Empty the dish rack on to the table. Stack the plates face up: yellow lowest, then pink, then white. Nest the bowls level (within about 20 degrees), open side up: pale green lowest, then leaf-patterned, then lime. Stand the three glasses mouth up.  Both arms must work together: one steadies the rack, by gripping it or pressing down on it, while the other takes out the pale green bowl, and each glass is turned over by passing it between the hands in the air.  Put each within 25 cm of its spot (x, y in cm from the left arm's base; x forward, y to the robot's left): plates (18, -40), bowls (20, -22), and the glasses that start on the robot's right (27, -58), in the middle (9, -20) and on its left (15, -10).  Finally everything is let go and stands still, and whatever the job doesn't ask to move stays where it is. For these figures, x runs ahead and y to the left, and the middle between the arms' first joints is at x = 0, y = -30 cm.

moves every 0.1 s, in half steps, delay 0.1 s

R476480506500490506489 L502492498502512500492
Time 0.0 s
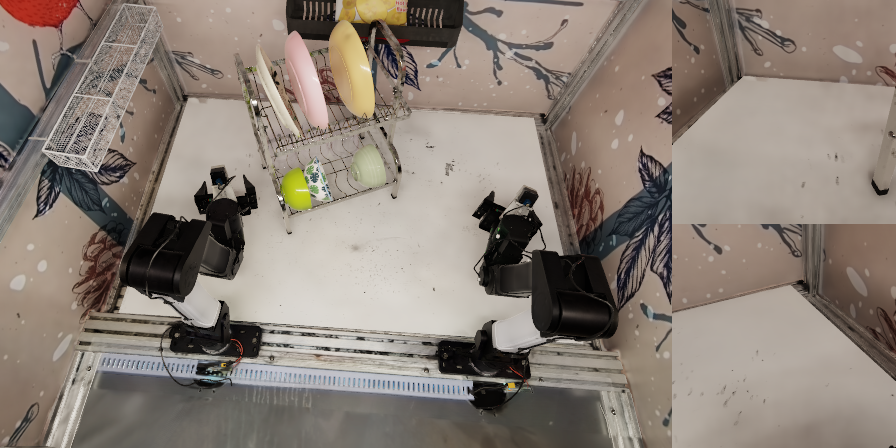C562 R617712378543522588589505455091 L439713390471516594596505528091

R455460514503478510489 L506484496502524498492
R455456516503478510494 L506482496502524498495
R445450520503474514489 L514474495504530500492
R439460521497470516489 L524478496504536500492
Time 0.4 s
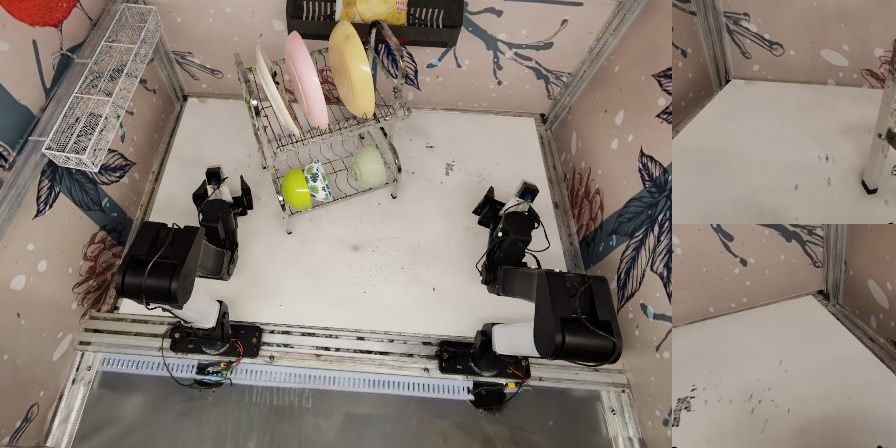C562 R612706379535520591592509462078 L439711389479516596598502521082

R441468517495472516494 L521486492502534500495
R439458517497470518489 L527482492502538500491
R433458517495468518489 L533478491504540500492
R437460515495470516494 L531478492504538502500
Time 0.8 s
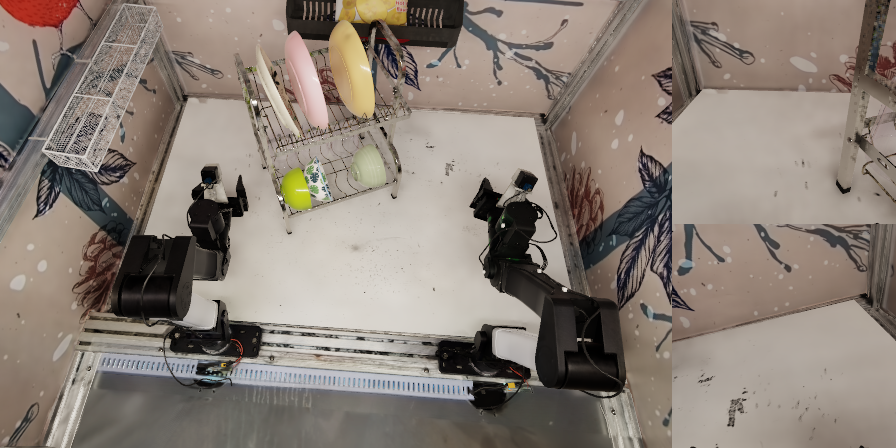C562 R603698382519522596596516477059 L441708388496514599600500504069

R433450515497468518489 L535478491506540502492
R431448515497466518489 L537478491504542502492
R435450515497468518494 L535476491506540500495
R431444515497466518500 L535466491508540499500
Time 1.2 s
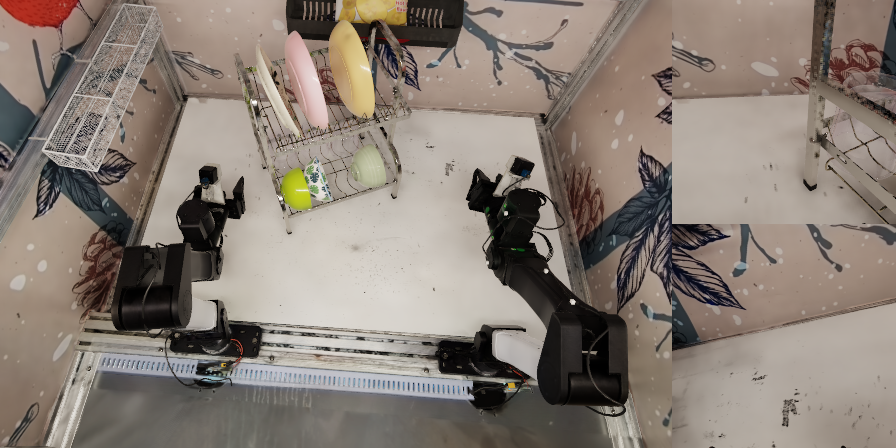C562 R593690385502523597597523493049 L445706387513514598599498487061

R429440514498464520500 L538462495510542499500
R431442511499466518500 L534458497512540501500
R429436512500466520500 L534456495512542501500
R427438512500464520500 L534458493512544501500
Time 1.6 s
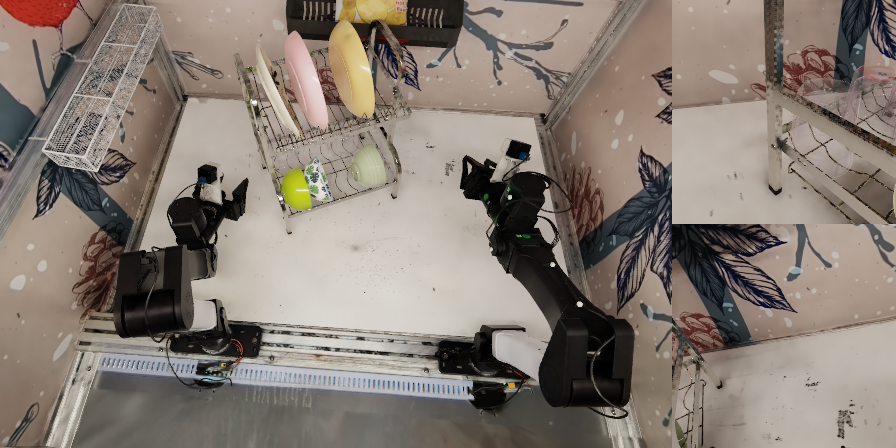C562 R584681387484523596595531508049 L449703385531511595595495470061

R433442511497466518500 L530460494512542501500
R431442513497466518500 L529462492512544501500
R427444512495464518500 L527466490510544499500
R431446511497466518500 L523468488510542499500
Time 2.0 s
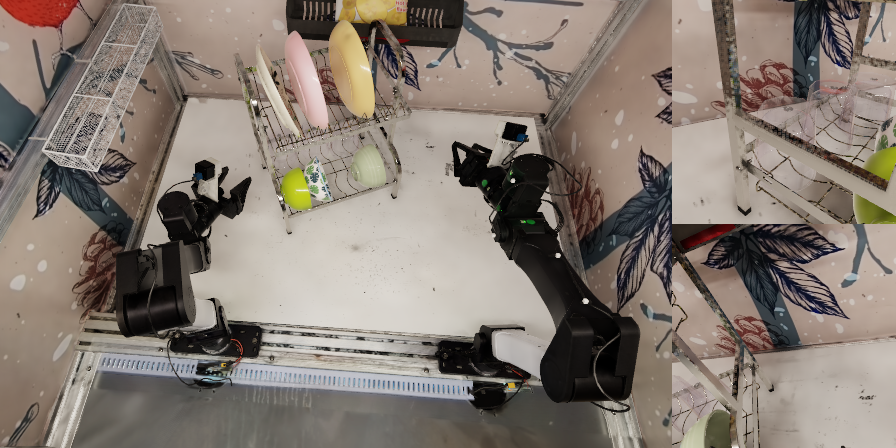C562 R574671390467520592589539523049 L452699384548508587588495452061

R431442511497464518500 L519464486510542499500
R429440512498464520500 L515464483510544499500
R431442509497466518500 L511464483510540499500
R428438508499464518500 L509466481510540499500
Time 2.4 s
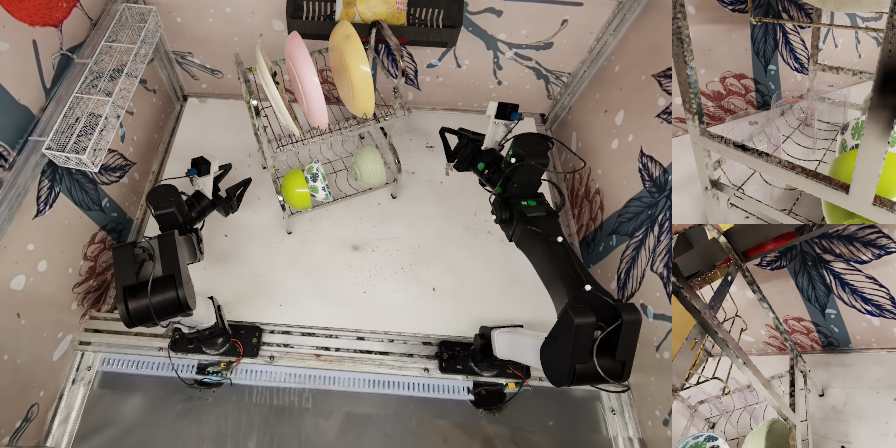C562 R564662392451517586580546537049 L454695383564504577577495437061

R428436508497464518500 L508468479508540499500
R435442509497466518500 L505470482508536499500
R435440509497466518500 L505476486506526500500
R432440507497466518500 L505486490504516500500
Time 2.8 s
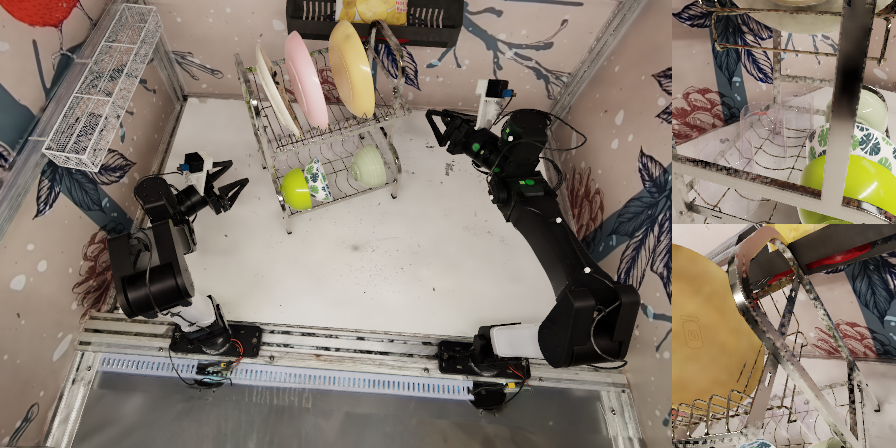C562 R555652394437512576569553550049 L454692380575501566566496425061

R436444507497468516500 L502490494504508500500
R436442505499468516500 L498492498
R440446505497468516500 L496494500
R444450506497470514500 L494494502
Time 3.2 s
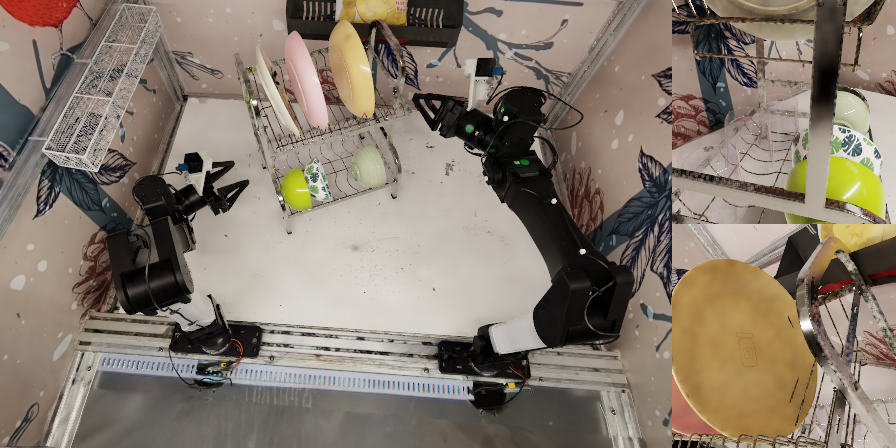C562 R545644396425506565556557560049 L455691379578500563563497422061

R458462503499478512500 L496496502
R466468501499482510500 L496498502
R470470498501484508500 L498498502
R470466502503486508500 L498498502
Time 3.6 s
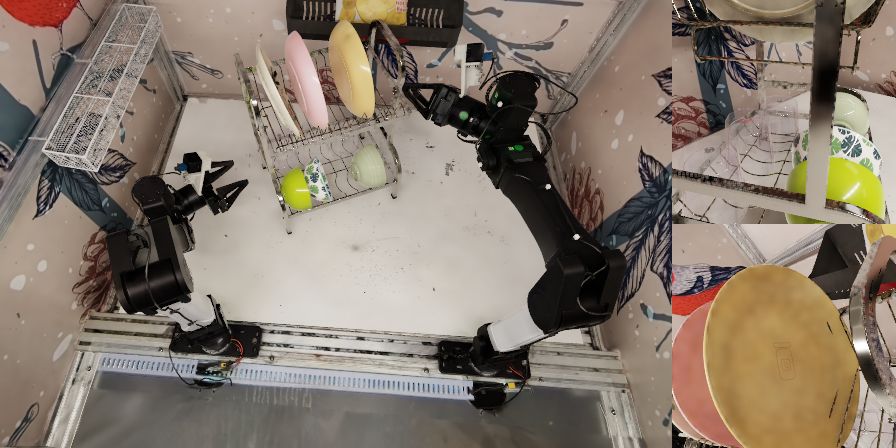C562 R540640397418503557547561564049 L455690379578500563563497422061

R472468502503488508500
R476472502502488506500
R478474504502490506500
R480476504502490506500
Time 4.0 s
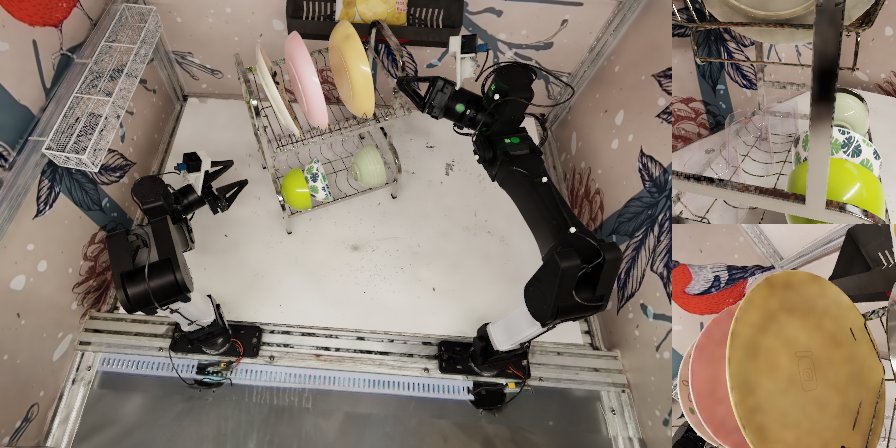C562 R537637397415501553543562566049 L455690379578500563563498422061

R480476504502492506500
R482478503502492506500
R486480503504494504500
R490484501504496504500
